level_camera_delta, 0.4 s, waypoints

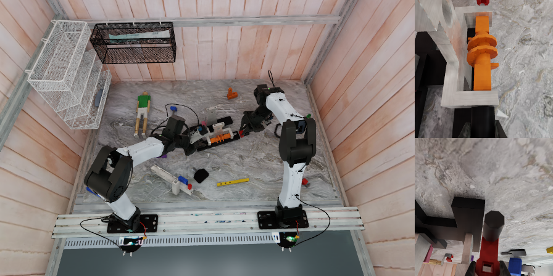R 155 881 529, -47 87 -14, 38 6 -92, 20. L -32 881 468, 72 64 26, 30 5 -95, 20. Camera 966, -1 87 49, 100 1 0

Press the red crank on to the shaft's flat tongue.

R496494499500501503480 L500500500500500500480
